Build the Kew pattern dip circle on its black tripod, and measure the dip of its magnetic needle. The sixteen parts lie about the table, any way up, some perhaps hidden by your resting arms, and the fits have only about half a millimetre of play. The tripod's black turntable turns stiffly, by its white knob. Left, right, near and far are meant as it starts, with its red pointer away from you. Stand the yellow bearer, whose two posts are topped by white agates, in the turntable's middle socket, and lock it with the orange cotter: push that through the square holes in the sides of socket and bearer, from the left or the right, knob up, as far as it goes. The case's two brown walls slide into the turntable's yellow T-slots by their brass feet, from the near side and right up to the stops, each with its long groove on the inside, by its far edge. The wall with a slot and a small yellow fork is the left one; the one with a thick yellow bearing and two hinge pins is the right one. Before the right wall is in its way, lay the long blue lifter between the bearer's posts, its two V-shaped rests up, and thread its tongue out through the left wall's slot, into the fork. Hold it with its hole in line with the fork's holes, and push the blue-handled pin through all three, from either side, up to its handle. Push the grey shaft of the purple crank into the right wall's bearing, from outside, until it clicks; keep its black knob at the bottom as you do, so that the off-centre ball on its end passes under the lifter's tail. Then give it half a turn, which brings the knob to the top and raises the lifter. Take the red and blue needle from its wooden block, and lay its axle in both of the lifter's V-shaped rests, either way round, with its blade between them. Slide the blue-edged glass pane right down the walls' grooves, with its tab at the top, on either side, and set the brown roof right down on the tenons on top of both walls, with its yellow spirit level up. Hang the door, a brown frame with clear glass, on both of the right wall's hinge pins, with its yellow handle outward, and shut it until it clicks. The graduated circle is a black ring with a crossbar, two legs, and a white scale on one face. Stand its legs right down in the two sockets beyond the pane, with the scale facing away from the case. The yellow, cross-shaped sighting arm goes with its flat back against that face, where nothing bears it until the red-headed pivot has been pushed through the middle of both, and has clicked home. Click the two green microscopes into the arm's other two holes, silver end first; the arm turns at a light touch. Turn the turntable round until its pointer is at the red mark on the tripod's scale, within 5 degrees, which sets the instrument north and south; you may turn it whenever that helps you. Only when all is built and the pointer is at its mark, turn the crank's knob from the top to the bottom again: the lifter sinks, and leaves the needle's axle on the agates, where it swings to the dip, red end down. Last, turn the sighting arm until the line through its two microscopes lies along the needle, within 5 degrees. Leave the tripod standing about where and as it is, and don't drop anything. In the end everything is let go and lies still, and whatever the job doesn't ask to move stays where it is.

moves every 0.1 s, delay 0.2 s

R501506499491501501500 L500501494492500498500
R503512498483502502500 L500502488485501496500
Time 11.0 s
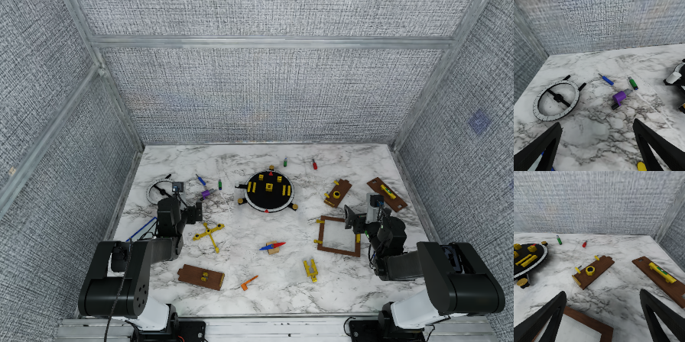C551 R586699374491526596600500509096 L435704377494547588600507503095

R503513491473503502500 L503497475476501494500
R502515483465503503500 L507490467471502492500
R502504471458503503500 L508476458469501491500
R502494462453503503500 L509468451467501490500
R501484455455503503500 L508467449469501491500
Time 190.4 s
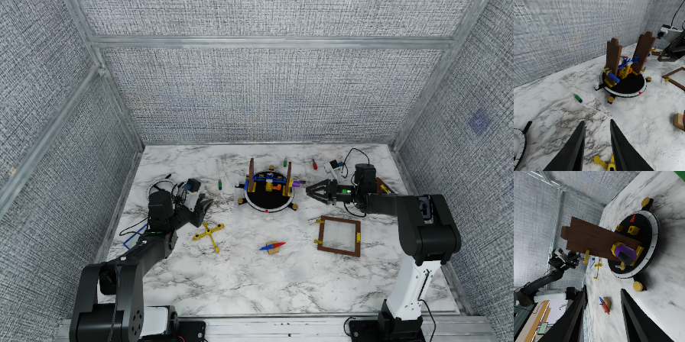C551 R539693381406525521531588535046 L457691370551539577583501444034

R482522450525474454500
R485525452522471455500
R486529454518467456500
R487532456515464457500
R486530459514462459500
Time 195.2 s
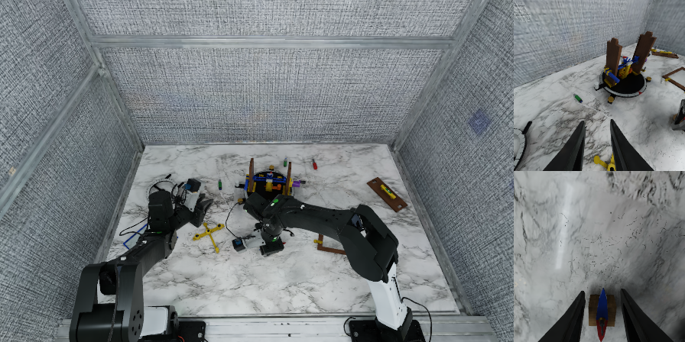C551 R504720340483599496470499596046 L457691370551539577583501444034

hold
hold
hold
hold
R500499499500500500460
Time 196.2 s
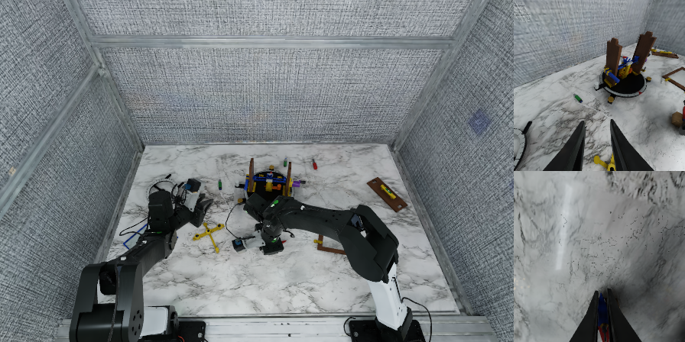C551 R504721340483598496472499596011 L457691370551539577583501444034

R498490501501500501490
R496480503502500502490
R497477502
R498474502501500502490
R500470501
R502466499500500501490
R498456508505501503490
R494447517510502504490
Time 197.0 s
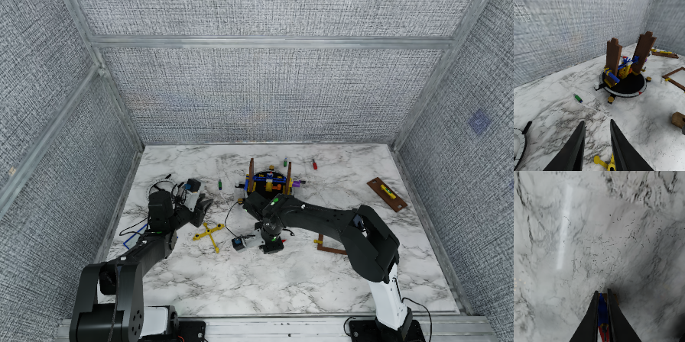C551 R504718340484599496472499596011 L457691370551539577583501444034

R488443545526506511490
R485443570538510516490
R485442583548514520490
R483441590552517523490
R487437590554521525490
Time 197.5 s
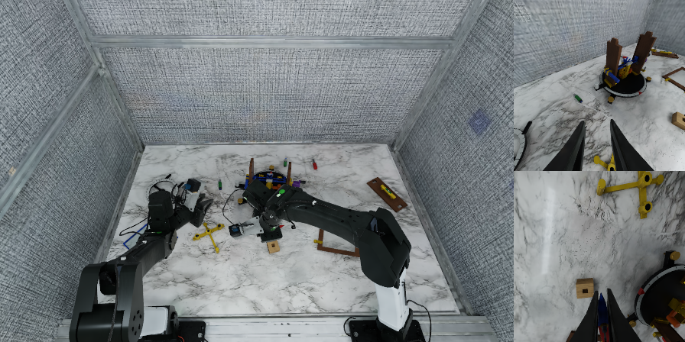C551 R500703350475595517476477594011 L457691370551539577583501444034

R488429590555524528490
R493429586553527529490
R498431582552529531490
R507428573550531534490
R515431566548533535490
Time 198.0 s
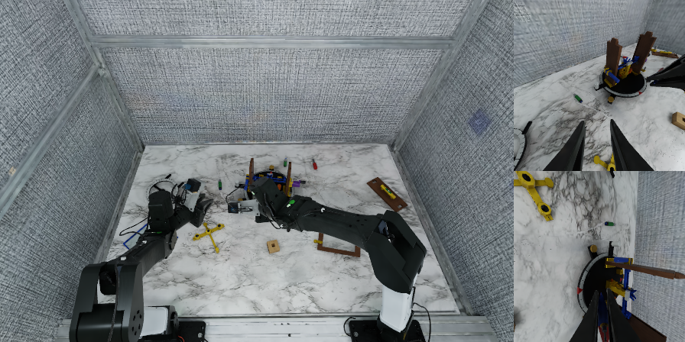C551 R496692376466564569504428569011 L457691370551539577583501444034

R520432556544533536490
R522428549541531538490
R525436537536528536490
R526443529531525534490
R525454520527520530490
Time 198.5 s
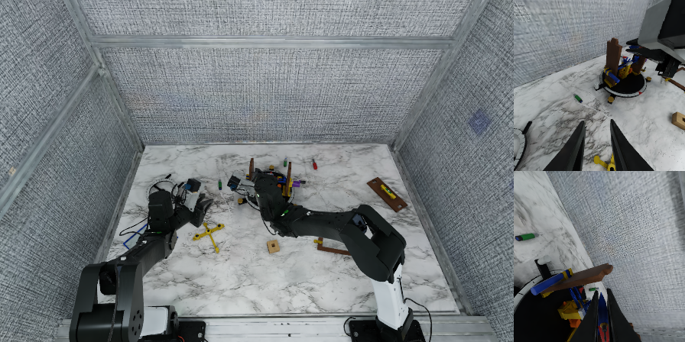C551 R498678397481515597544413522011 L457691370551539577583501444034

R522464515523517526490
R517480511517512520490
R513492509513509515490
R513505505508507509490
R513512503505505506490
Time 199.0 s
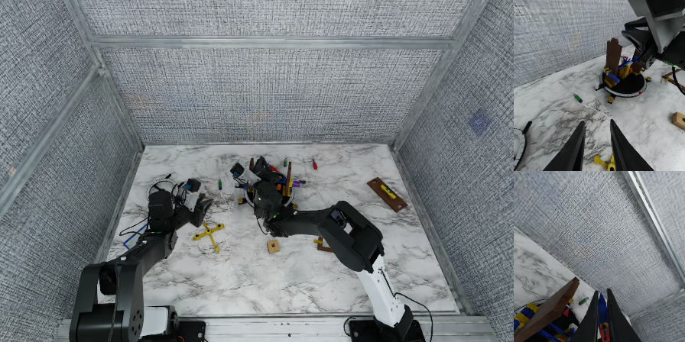C551 R502672403498490599566425494011 L457691370551539577583501444034

R511508502504504505490
R508504501503503505490
R507499502504503505490
R507497502503503505490
R507496502503503505490
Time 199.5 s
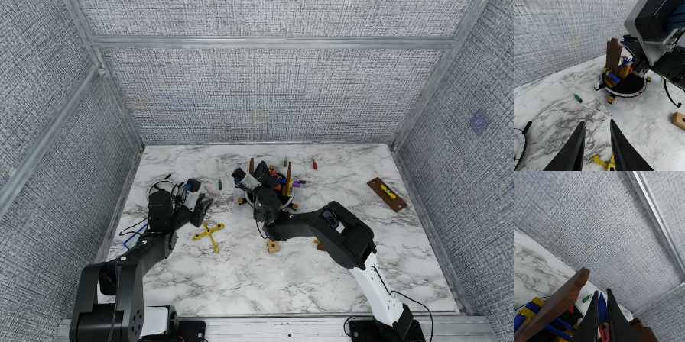C551 R503678403500489599567426491011 L457691370551539577583501444034

R507495502503503504490
R507496502503503504490
R507496503503503504490
R506496502503502504490
R505497502502502503490
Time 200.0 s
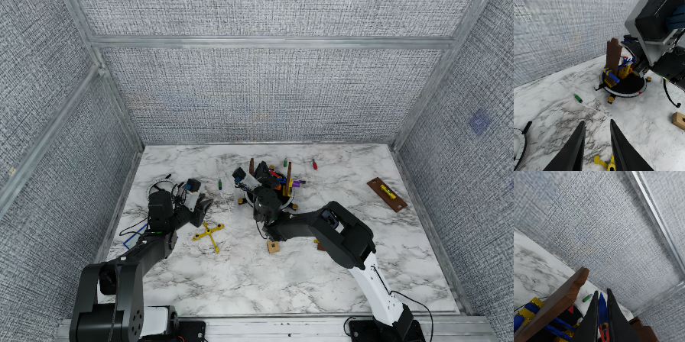C551 R503678403501488599568427490011 L457691370551539577583501444034

R504496502502501502490
R502496502
R501498502
hold
hold
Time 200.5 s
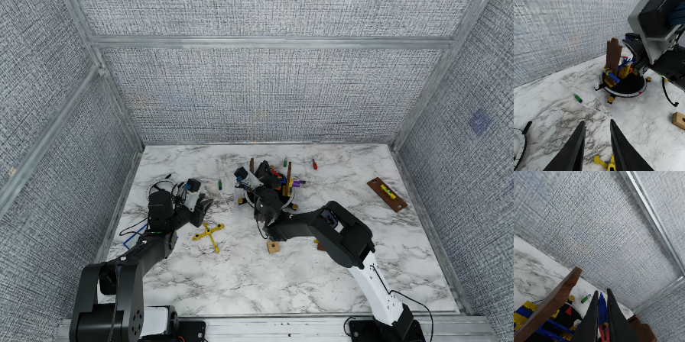C551 R505677403504486599570430487011 L457691370551539577583501444034

R498499500
R498499500
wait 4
R499499502499500502490
R498498503499500505490
R499494503499499508490
R500492502499499510490
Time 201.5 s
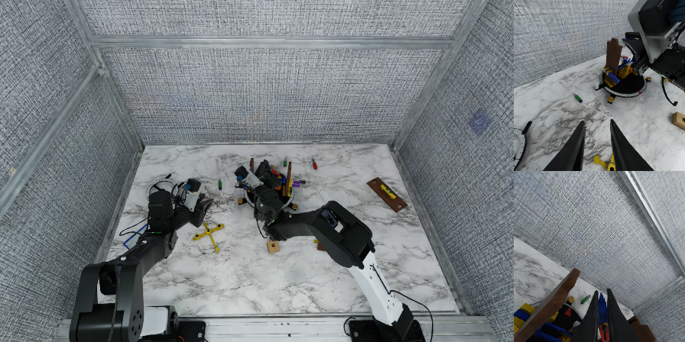C551 R505676404504485599571431487011 L457691370551539577583501444034

R502504501498499508490
R503511500497500506490
R503510500497500506490
R504510500497500505490
R503510500497500503490
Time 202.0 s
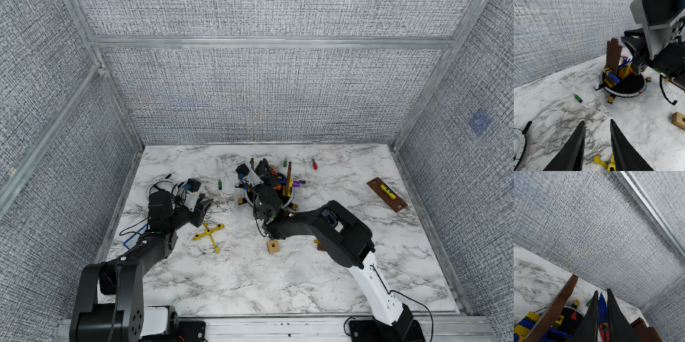C551 R504676404504486599578439488011 L457691370551539577583501444034

R503510500497500501490
R503510500
R503511500497501499490
R503511500497501499490
R503511500497501499490
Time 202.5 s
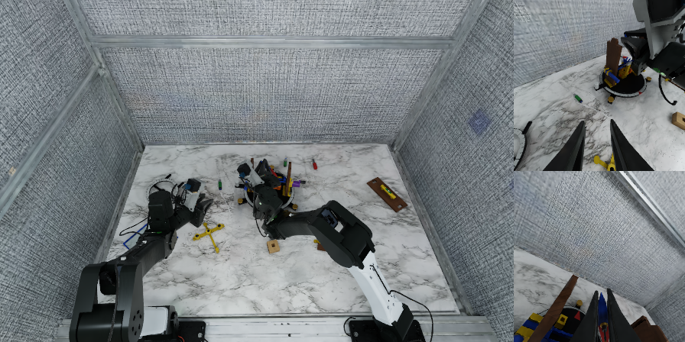C551 R504676404504486599581442489011 L457691370551539577583501444034

R503511500
R503511500
R503510500
R503509499498500498490
R503509499
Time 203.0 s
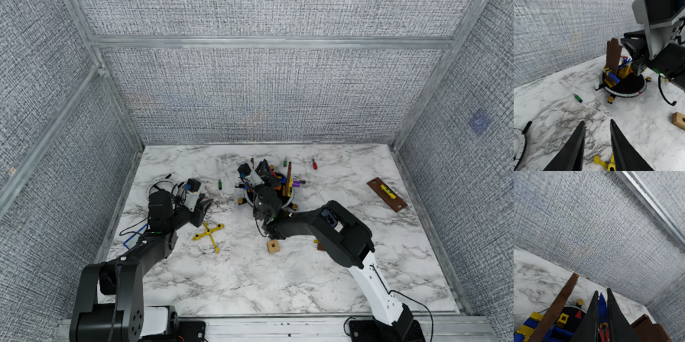C551 R504677404504487599581442489011 L457691370551539577583501444034

R503508499
R502506500
R501503500
hold
hold
